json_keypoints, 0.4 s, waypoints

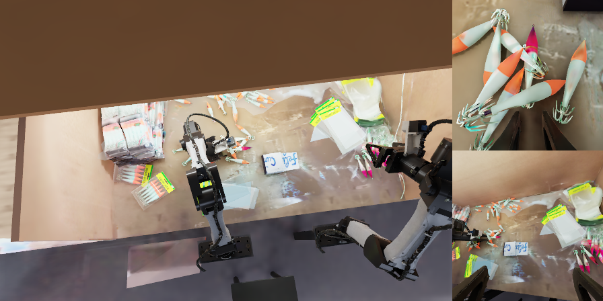R 232 -254 414, 72 20 -66, 1 -96 -28, 93. L 388 187 16, 6 -64 -77, -100 -10 0, 26. Camera 37 226 1239, 28 -4 -96, -13 -99 0
{"right": {"points": [145.9, -278.0, 493.3, 232.0, -199.5, 429.8, 232.8, -307.9, 397.6]}, "left": {"points": [381.2, 262.8, 108.8, 365.5, 184.4, 16.6, 410.9, 188.8, 16.3]}}

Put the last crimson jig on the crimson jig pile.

{"right": {"points": [146.1, -278.0, 493.3, 232.0, -199.2, 430.0, 233.1, -307.7, 397.7]}, "left": {"points": [384.1, 239.0, 105.5, 368.2, 160.9, 12.9, 414.0, 165.1, 12.9]}}
